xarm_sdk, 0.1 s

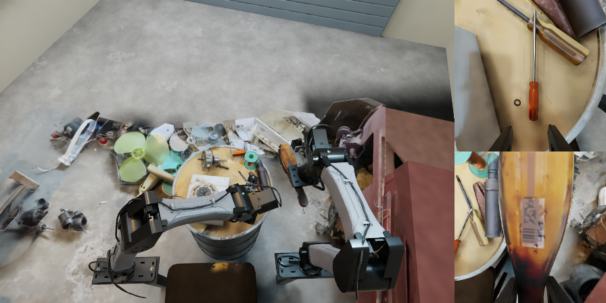R 247 -274 139, 23 11 -97, 18 -98 -7, 31. L 176 -88 62, 32 -3 -95, -37 -92 -9, 37. Camera -110 -46 925, 52 0 -86, -2 -100 -2
right.set_servo_cartesian([246.6, -274.3, 139.1, -175.9, -14.2, 9.4])
right.set_gripper_position(286)
left.set_servo_cartesian([175.9, -88.2, 61.5, -174.4, -18.2, -23.5])
left.set_gripper_position(339)

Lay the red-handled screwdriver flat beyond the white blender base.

right.set_servo_cartesian([246.6, -274.3, 139.1, -175.9, -14.1, 9.4])
right.set_gripper_position(0)
left.set_servo_cartesian([179.9, -93.3, 41.2, -174.4, -18.2, -22.5])
left.set_gripper_position(334)
